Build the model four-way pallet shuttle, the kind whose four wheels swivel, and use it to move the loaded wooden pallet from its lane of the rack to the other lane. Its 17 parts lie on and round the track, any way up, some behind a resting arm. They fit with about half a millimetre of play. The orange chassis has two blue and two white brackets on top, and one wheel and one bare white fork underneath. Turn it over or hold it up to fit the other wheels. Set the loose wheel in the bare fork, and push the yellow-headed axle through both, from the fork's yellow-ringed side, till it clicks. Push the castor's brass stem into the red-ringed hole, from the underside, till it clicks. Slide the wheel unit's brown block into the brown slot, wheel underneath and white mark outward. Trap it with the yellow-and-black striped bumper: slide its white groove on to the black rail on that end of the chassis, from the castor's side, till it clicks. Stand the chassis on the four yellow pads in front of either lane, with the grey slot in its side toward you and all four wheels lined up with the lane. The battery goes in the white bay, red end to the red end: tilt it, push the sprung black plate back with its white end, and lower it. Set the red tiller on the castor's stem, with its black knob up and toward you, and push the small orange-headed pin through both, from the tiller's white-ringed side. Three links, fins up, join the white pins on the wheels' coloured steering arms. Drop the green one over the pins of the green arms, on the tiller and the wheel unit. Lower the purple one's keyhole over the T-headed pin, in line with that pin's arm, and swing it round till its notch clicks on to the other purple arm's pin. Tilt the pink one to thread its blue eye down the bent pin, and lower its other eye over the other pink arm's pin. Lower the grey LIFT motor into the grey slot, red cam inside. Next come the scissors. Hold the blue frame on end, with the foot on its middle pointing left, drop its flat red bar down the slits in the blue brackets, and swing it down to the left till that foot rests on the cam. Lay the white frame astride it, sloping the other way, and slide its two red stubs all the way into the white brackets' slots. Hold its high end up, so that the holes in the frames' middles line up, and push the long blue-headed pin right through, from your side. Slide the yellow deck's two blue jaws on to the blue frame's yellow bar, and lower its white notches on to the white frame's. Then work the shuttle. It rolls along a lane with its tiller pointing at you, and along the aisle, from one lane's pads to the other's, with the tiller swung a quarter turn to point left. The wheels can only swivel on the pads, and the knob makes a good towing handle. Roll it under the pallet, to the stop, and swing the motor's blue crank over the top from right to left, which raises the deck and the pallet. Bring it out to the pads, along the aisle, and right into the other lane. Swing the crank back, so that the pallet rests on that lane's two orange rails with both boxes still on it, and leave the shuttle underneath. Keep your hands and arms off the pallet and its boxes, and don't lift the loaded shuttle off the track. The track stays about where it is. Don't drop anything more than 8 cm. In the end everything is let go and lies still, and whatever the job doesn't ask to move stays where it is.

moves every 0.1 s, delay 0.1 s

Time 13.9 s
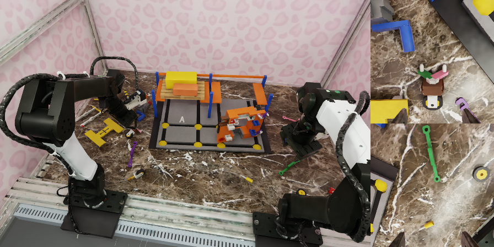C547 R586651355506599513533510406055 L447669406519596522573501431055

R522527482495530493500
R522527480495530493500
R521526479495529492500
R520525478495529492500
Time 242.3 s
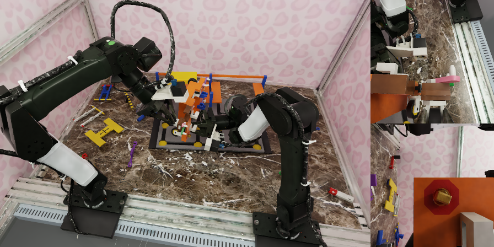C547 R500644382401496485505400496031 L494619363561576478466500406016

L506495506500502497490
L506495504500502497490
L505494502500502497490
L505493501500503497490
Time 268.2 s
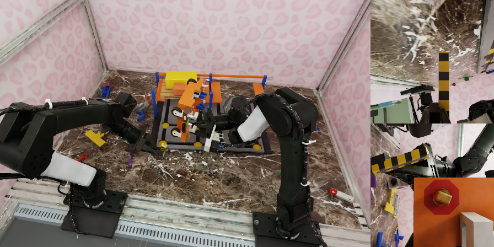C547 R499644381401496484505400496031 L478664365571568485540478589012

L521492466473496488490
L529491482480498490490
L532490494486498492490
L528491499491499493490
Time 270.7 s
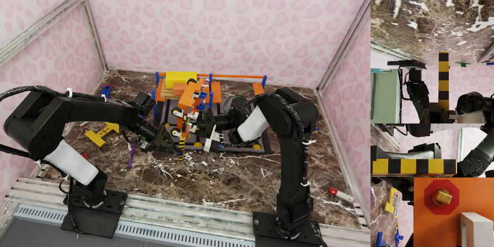C547 R499644381401496484505400496031 L494661364579554472534498594012

hold
hold
hold
L501499502
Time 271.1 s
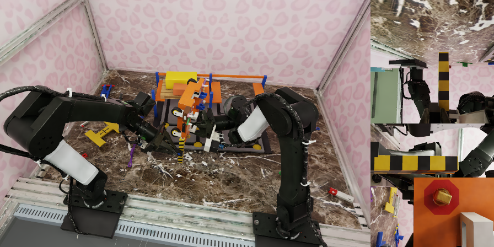C547 R499644381401496484505400496031 L494661364579554471535499594012

L501499503
L502499504501500499490
L502499504
L501501503
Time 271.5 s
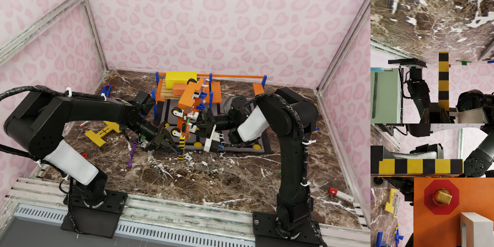C547 R499644381401496484505400496031 L494660364579554472535497594012

L501501502
L501502501
L501502501
L501502501
L501502501
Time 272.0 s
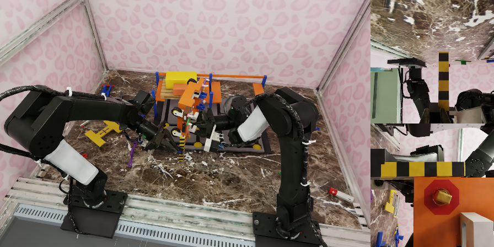C547 R499644381401496484505400496031 L495660365580554472535497594012

hold
hold
hold
hold
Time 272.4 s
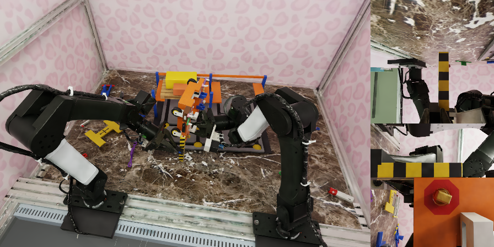C547 R499644381401496484505400496031 L495660365580554472535498594012

L501498499
L501496499
L501494498
L501492498
L501490499
L501489499
L500489498
L500490498
L500489498
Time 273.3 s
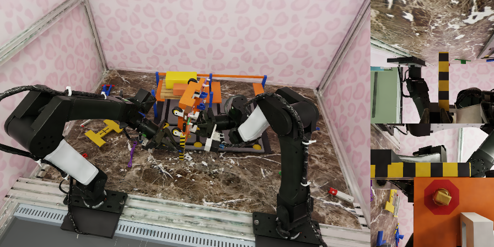C547 R500644382401496484505400496031 L495658365580554472535498594012

L501488499
R500500502 L501489499
R500500502 L501490499
R499500502 L502491499
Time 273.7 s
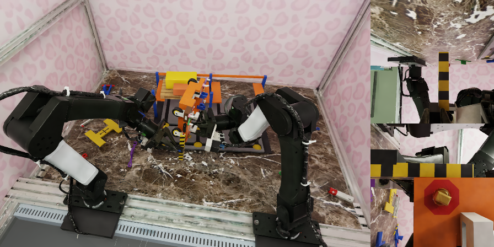C547 R500644381401496483505400496031 L495657365579554472534499594012

R499500502 L502491499
R500500502 L502491500
R499500502 L502491500
R499500502 L502492500
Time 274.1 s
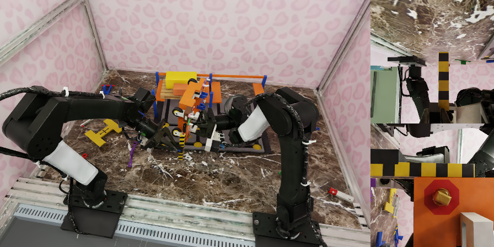C547 R500644381401496483505400496031 L494657365579555472534499594012

L503493499
L503494499502501498490
L504494499502502498490
L504495499501502497490
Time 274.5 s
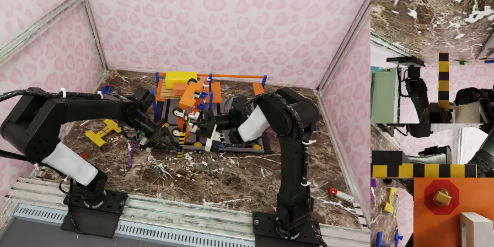C547 R500644381401496483505400496031 L494656365579556473533499595012

L504495499501502497490
L504495499501502497490
L504495499501502497490
L505497499501502497490
L506498498501502497490
L506500499501502497490
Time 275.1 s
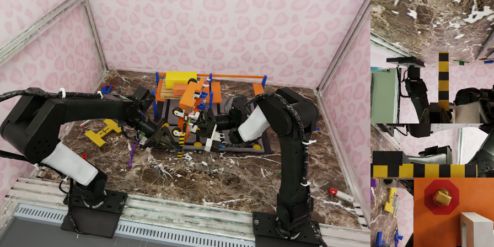C547 R500644381401496484505400496031 L494656365578556473533499595012

L506501499501502497490
L505501500502502496490
L505501499502502497490
L505501499501502497490
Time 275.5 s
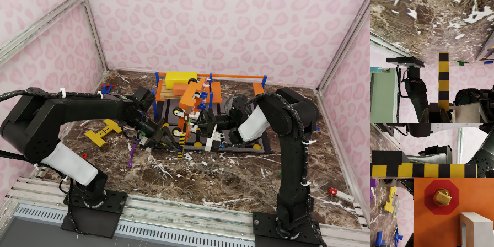C547 R500644382401495484505400496031 L494656365578556474532499595012

L505501499501502497490
L504501499501502497490
L505501499501502497490
L505501499501502497490
L505501499501502497490
L505501499501502497490
L504501499501502497490
L505499498501503497490
L505497498501503497490
L505495498501503497490
L505494498501503497490
L505494498501502497490
L505494498501502496490
R499501501 L505494498501503496490
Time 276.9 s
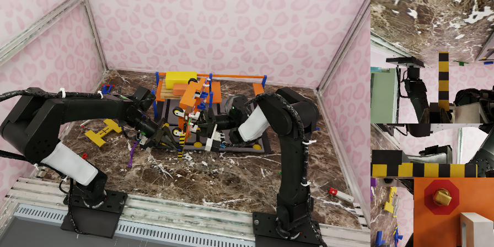C547 R500644382401495484505400496031 L494656365578556474532500595012

R499501501 L505494498502503496490
R499501501 L505494498502503496490
R498501501 L505494498502503496490
R498501501 L505494498502503496490
R498501501 L505494498502503496490
R499501501 L506496498502503496490
R499501501 L507497498502503496490
R498501501 L507498498502502496490
R498501501 L507500499502502496490
R498501502 L506499499502502496490
R498501501 L506499499502503495490
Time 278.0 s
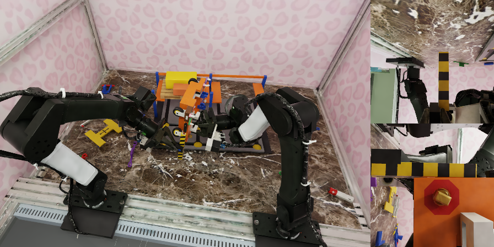C547 R500644382401495483505400496031 L494656365578557474532500595012

R498501501 L506499499502503496490
R498501501 L506499499502503495490
R498501501 L506499499502503496490
R498501501 L506499499502503496490
R498501501 L506499499502503496490
R498501501 L506499499502503496490
R497501501 L506499499502503496490
R497501501 L506499499502503496490
R498501501 L506497498502503496490
R498501501 L506495498502503496490
R498501501 L506494498502503495490
R497501501 L506492498501503495490
R498501501 L506492498501503495490
R498501501 L506492498501503495490
R498501501 L506492498501503495490
R498501501 L506492498501503495490
R497501501 L506492498501503495490
R498501501 L506492498501503495490
R498501501 L506492498501503495490
R497501501 L506492498501503495490
R498501501 L507493499501503495490
R498501501 L508495499502503495490
R498501501 L508496499501503495490
R498501501 L507497500502502495490
R498500498 L501505501
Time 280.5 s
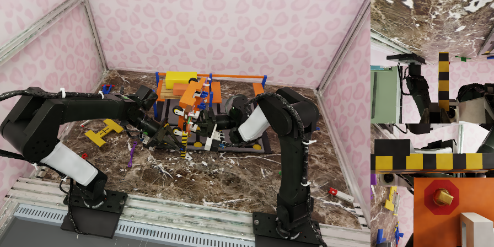C547 R500644383401495486505400497031 L497654364580554472535496594012

R499500496 L498509501
R500499495502497500490 L496511500497498503490
R500499495502497500490 L494513499497498504490
R501499496502498500490 L494514499497498505490
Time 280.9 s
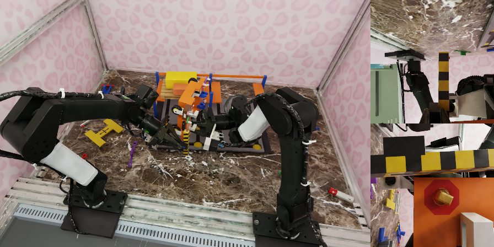C547 R500645383401496487505400498031 L498652365581551473536493593012

R501499496 L493514500497498505490
R501498496 L494514500497498505490
R501498497 L494514499497498505490
R501498497 L494513498497498505490
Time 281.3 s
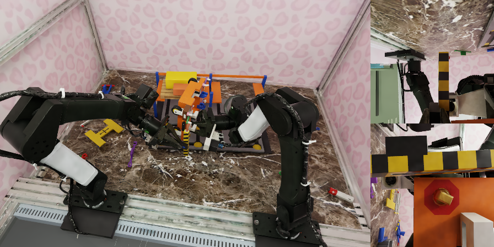C547 R500645383401496487505400497031 L498653365581551472536493593012

R501498497 L495511499498499504490
R501498498 L496508500498499504490
R501498499 L498504501
R501498500 L499501501
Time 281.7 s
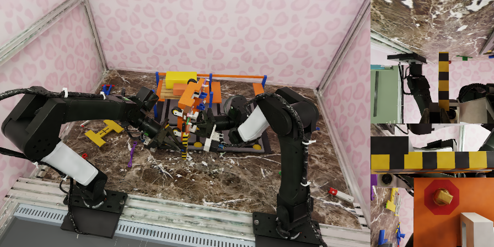C547 R500645382401496485504400497031 L497656364579553471536497593012

R501497501 L500499502
R501497501 L501498502
R501498501 L501498502
L501497502
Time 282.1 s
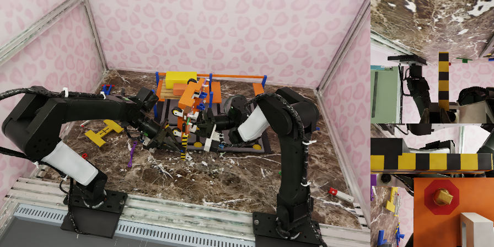C547 R500645382401496485505400496031 L497656364579554471535499594012

L501498501
L501498501
L502498501
L502498501
L501498501
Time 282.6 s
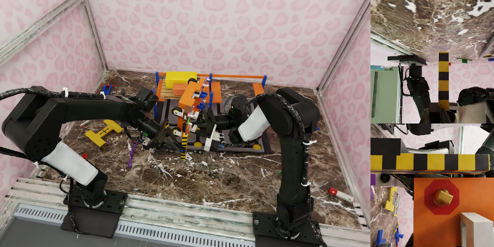C547 R500644382401496485505400496031 L496656364579554471535499594012

L501498501
L501498501
L501498501
L501498501
L501498501
L501498501
hold
L501495500
L501491499
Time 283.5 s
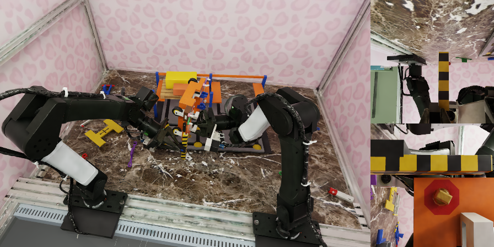C547 R500644382401496485505400496031 L497656364579554472535498594012

L501491499
L501492498
L500494498
L500494498
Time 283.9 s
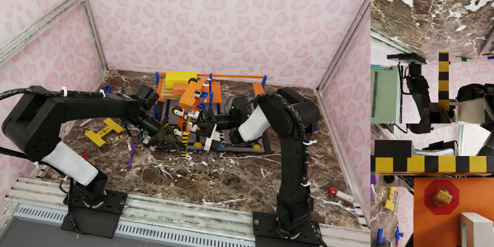C547 R500644382401496486505400496031 L497654365579554471535498594012

L500494498
L500493498
L501492497
L501492497
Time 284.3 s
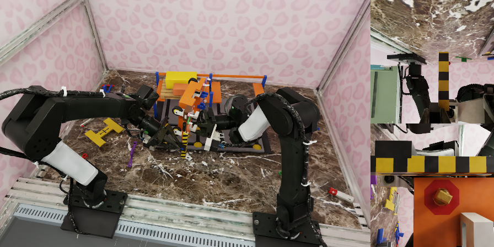C547 R500644382401496486505400496031 L497654365579555472535499594012

L501491497
L501491498
L501491498
L501491498
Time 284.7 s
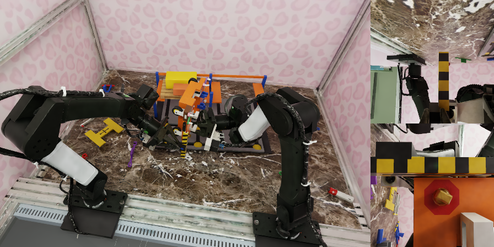C547 R500644382401496486505400496031 L497654365578556472535499594012

L501491497
L502492498501500497490
L502492499501500497490
R500502501 L502494499
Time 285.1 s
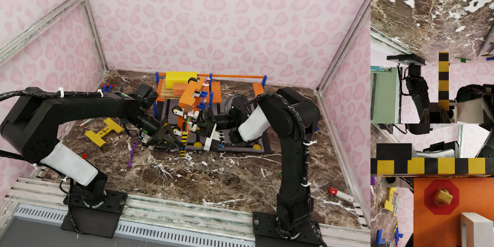C547 R500644382401496485505400496031 L496653365578556473534498594012

R500503501 L502495499500501497490
R500504501 L502495499500501497490
R500504501 L502495499500501497490
R500503501 L502495499500501497490
R500503501 L502496499
R500503501 L502496499
R500503501 L502496499
R500503501 L502496499
R500503501 L502496499
R500503501 L502496499
R500503501 L502496499
R500503501 L502496499
R500503501 L502500500
R500503500 L501503500
R500503500 L501505501
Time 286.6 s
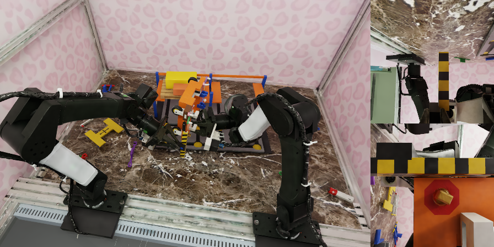C547 R500643382401495485505400495031 L496653365579556473534498594012

R500503500 L501506500
R500503500 L500508500
R500503500 L500511501
R500503500 L499511501
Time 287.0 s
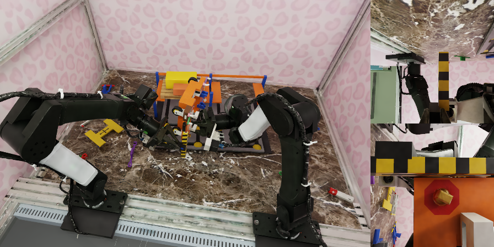C547 R500643382401495485505400494031 L497654365580554473534496594012

R500502500 L499511501
L499510501
L499509501
L499509500
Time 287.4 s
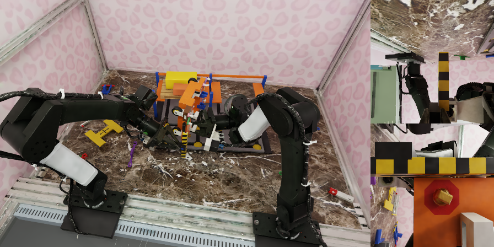C547 R500644382401496485505400495031 L497654365580553473534496594012

L499509500
L499509501
L499508501
R500498499 L498507500
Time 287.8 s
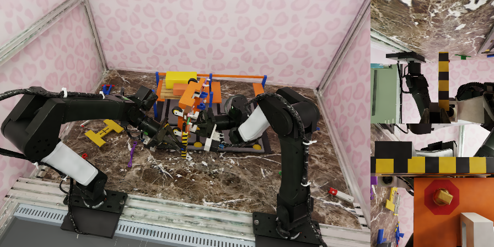C547 R500645382401496485505400496031 L497655365580552472535497594012

R499497499 L498506500501499503490
R499497499 L498506500500498503490
R499497499 L497506501500498503490
R499497499 L497506501500498504490
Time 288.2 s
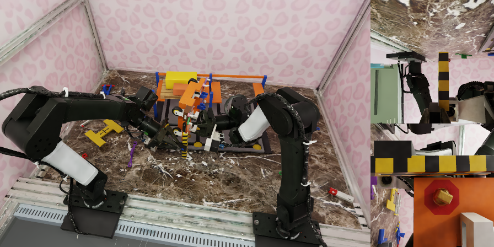C547 R500645382401496485504400497031 L497655365581551472536496593012

R499497499 L497505501499498504490
R500497499 L497505501499498504490
R500497499 L497505501499498504490
R500497499 L497505501500498504490
R500497499 L497505501500498504490
R500497499 L497505501500498504490
R499497499 L497504501499498503490
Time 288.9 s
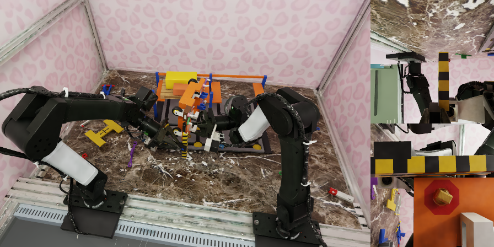C547 R500645382401496486504400497031 L497655365581552472535495593012

R499497499 L497504500499499503490
R500497499 L498504500499499503490
R500497500 L498503499
R500497500 L499502500
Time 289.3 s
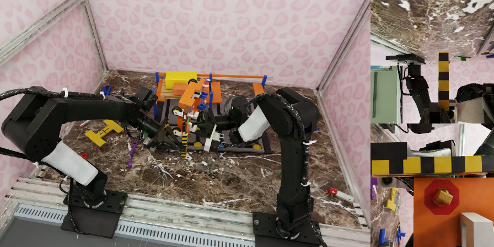C547 R500645382401496486504400497031 L497656365580553473535496594012

R500497500
R500497500
R500497500
R500497500
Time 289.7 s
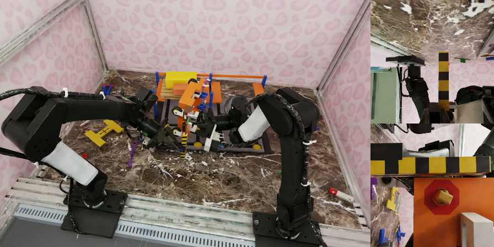C547 R500645382401496486504400497031 L496656365579554473534497594012

R500498500
L501498500
L501496499
L501495499
L501493499
L502491499
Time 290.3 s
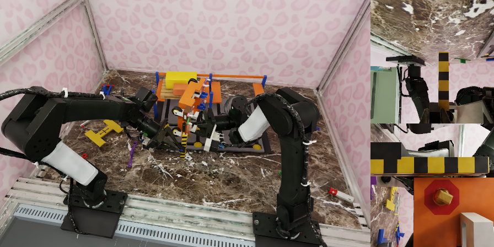C547 R500645382401496486505400496031 L496656365579555473534498594012

L502490500
L503491500
L502493500
L502494500
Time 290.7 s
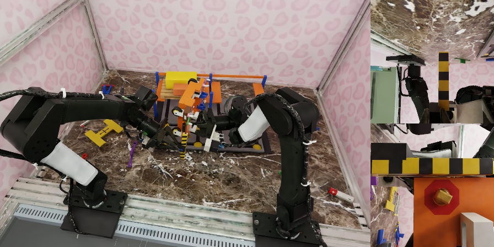C547 R500645382401496485505400496031 L496655364579555473534498594012

L502494500
L502494500
L502494500
L502496500
L501497500
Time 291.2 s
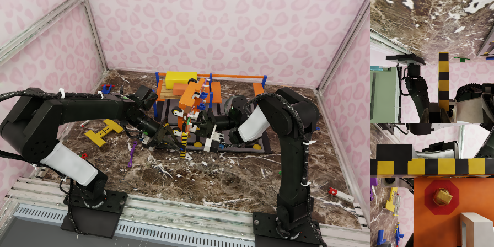C547 R500645382401496485505400496031 L496654364579555473534497594012

L501497500
L501497500
L501498500
L501498500
L501498500
L501498500
L501498500
L501498500
L501498500
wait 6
L500501502
L498504503
L497505504
L498506502
L498508502
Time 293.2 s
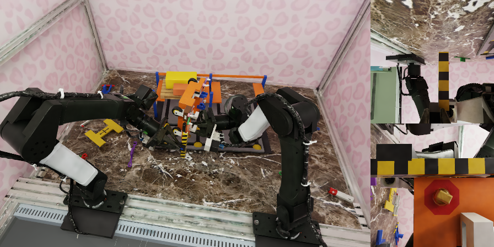C547 R500644382401496485505400496031 L496654365579555473534496594012

L498508502
L498508502
L498508501
L498508501
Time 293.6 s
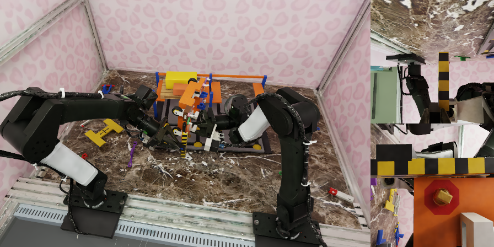C547 R500644382401496485505400496031 L496654365579554473535496594012

L498508501
L498507501
L497507500
L497507499
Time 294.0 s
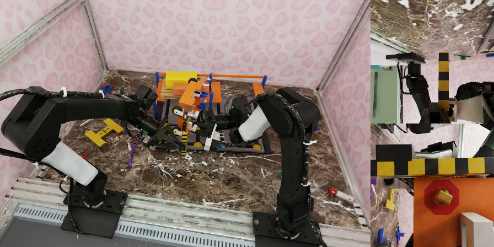C547 R500644383401496486505400497031 L497654365580553472535496594012

R499500498 L497507499
R499500498 L497506499498499502490
L497506499498499503490
L497505499499499503490
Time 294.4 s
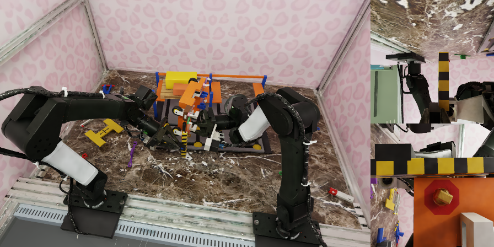C547 R500644383401496486505400496031 L497655365581552472535495593012

L498504499
L498504499
L498503499
L498503499
